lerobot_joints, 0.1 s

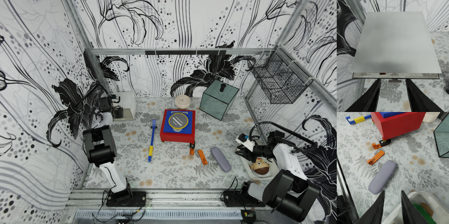R joints -30 69 45 -63 -42 -85, 214 -303 133, 38 56 -74, 83 -56 0, 36. L joints 18 108 78 -18 12 10, 492 429 134, 69 3 -72, 4 -100 0, 49. Camera -137 80 901, 63 1 -77, 0 -100 -1
{"right_j1.pos": -30.0, "right_j2.pos": 69.0, "right_j3.pos": 44.8, "right_j4.pos": -63.4, "right_j5.pos": -42.3, "right_j6.pos": -85.5, "right_grip.pos": 38, "left_j1.pos": 17.8, "left_j2.pos": 107.9, "left_j3.pos": 78.3, "left_j4.pos": -17.5, "left_j5.pos": 12.1, "left_j6.pos": 10.2, "left_grip.pos": 52}

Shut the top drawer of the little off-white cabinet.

{"right_j1.pos": -30.0, "right_j2.pos": 69.0, "right_j3.pos": 44.8, "right_j4.pos": -63.4, "right_j5.pos": -42.3, "right_j6.pos": -85.5, "right_grip.pos": 37, "left_j1.pos": 17.4, "left_j2.pos": 110.1, "left_j3.pos": 79.2, "left_j4.pos": -15.2, "left_j5.pos": 12.3, "left_j6.pos": 9.6, "left_grip.pos": 52}
